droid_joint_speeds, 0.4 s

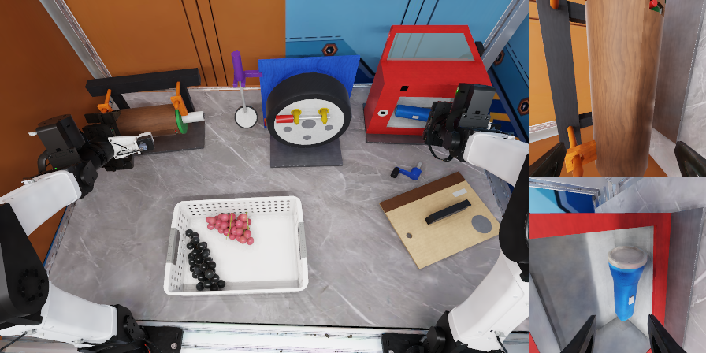R joints -9 111 71 4 1 92, 529 -395 101, 78 -15 -61, -59 12 -80, 49. L joints 18 94 52 11 19 95, 460 393 143, 87 -6 -48, -49 -7 -87, 98. Camera -5 -11 720, 50 7 -86, 3 -100 -6

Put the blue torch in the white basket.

[0.01, 0.31, 0.18, 0.17, 0.04, 0.03, 0.51, 0.00, 0.00, 0.00, 0.00, 0.00, 0.00, 0.00]
